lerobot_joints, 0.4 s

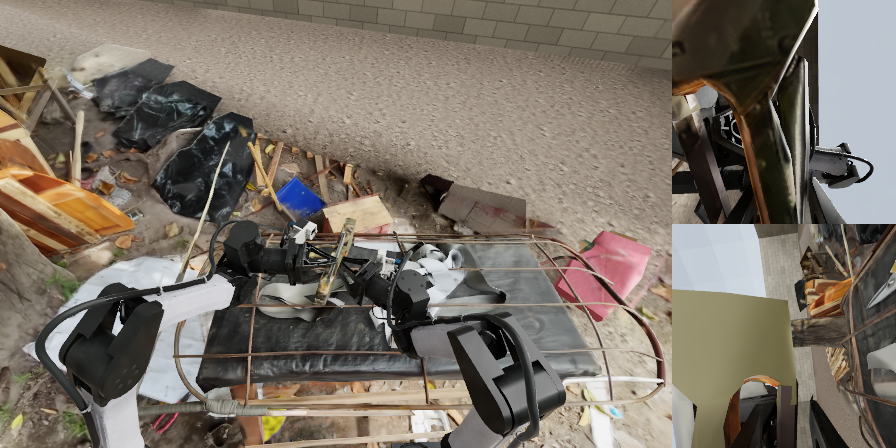R joints 18 96 33 62 -31 96, 382 -93 184, 65 76 -1, -9 6 -99, 29. L joints -30 113 70 44 66 -87, 344 -68 236, -9 -100 0, -6 1 100, 33. Camera -70 -59 830, 67 -3 -74, -2 -100 2
{"right_j1.pos": 18.0, "right_j2.pos": 96.4, "right_j3.pos": 32.6, "right_j4.pos": 62.5, "right_j5.pos": -30.6, "right_j6.pos": 95.9, "right_grip.pos": 32, "left_j1.pos": -30.1, "left_j2.pos": 113.0, "left_j3.pos": 69.7, "left_j4.pos": 43.8, "left_j5.pos": 65.6, "left_j6.pos": -87.3, "left_grip.pos": 36}

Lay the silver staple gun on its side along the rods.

{"right_j1.pos": 17.9, "right_j2.pos": 96.7, "right_j3.pos": 32.7, "right_j4.pos": 62.8, "right_j5.pos": -31.2, "right_j6.pos": 95.9, "right_grip.pos": 0, "left_j1.pos": -30.0, "left_j2.pos": 113.2, "left_j3.pos": 70.2, "left_j4.pos": 43.8, "left_j5.pos": 66.1, "left_j6.pos": -87.5, "left_grip.pos": 0}
